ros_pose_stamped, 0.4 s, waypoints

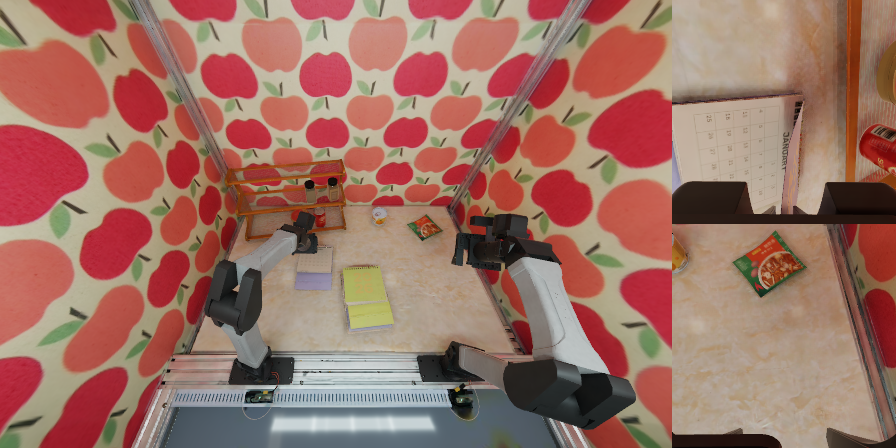R 267 -372 200, 55 -9 -83, -17 -98 0, 74. L 416 143 92, 44 1 -90, 90 -2 44, 15. Camera -58 62 799, 65 0 -76, -1 -100 -1
right_pose: {position: {x: 0.2672, y: -0.3722, z: 0.1996}, orientation: {x: 0.953, y: -0.083, z: 0.289, w: 0.024}}
right_gripper: {position: 0.0737}
left_pose: {position: {x: 0.4156, y: 0.1429, z: 0.0921}, orientation: {x: 0.694, y: 0.684, z: 0.165, w: 0.155}}
left_gripper: {position: 0.0150}

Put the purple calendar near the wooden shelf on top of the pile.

right_pose: {position: {x: 0.2671, y: -0.3723, z: 0.1997}, orientation: {x: 0.953, y: -0.083, z: 0.289, w: 0.024}}
right_gripper: {position: 0.0739}
left_pose: {position: {x: 0.4176, y: 0.1424, z: 0.1031}, orientation: {x: 0.716, y: 0.569, z: -0.086, w: 0.397}}
left_gripper: {position: 0.0029}
